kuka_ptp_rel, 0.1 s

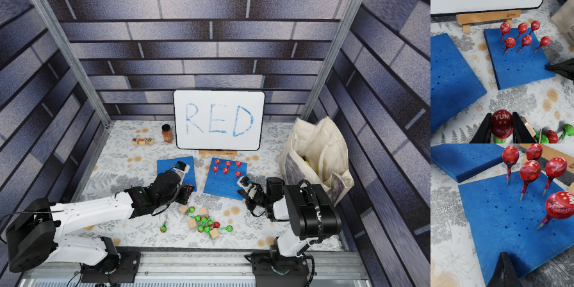R joints 2 90 12 37 -41 -33, 275 -182 31, 53 68 -51, 80 -60 4, 0. L joints -53 76 39 -6 -9 -27, 247 30 126, 57 -48 -66, -45 -86 23, 24. Camera -142 -76 873, 64 0 -77, 0 -100 0

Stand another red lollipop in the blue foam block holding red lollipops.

R: PTP_REL {A1 -0.06, A2 -0.01, A3 0.01, A4 -0.05, A5 -0.04, A6 -0.06}
L: PTP_REL {A1 -0.22, A2 1.86, A3 0.10, A4 3.99, A5 0.56, A6 2.03}
L: GRIP(0.0)
